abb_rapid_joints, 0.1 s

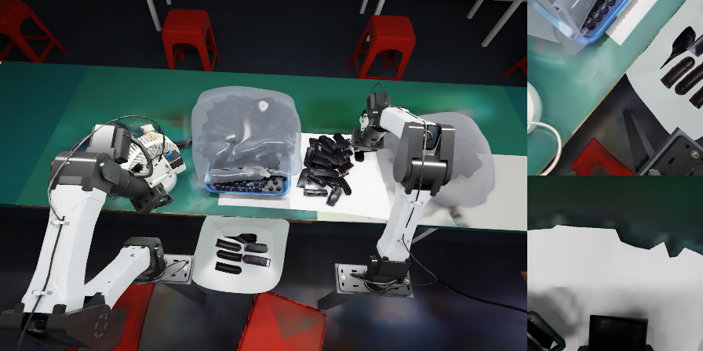R joints -2 124 88 -42 0 1, 452 -323 16, 21 -1 -98, -5 -100 0, 31. L joints 1 49 62 -87 18 47, 137 260 212, 26 -31 -91, -75 -66 0, 41. Camera -154 9 842, 50 1 -87, 5 -100 2
T_ROB_R: MoveAbsJ [-1.5,123.7,88.3,-42.4,0.2,1.4], vmax, fine, tool0;
T_ROB_R: g_MoveTo 30.6;
T_ROB_L: MoveAbsJ [0.8,48.8,61.5,-86.9,18.0,47.3], vmax, fine, tool0;
T_ROB_L: g_MoveTo 41.0;

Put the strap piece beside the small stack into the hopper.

T_ROB_R: MoveAbsJ [-1.6,121.3,91.5,-48.3,0.1,0.8], vmax, fine, tool0;
T_ROB_R: g_MoveTo 24.8;
T_ROB_L: g_MoveTo 41.2;
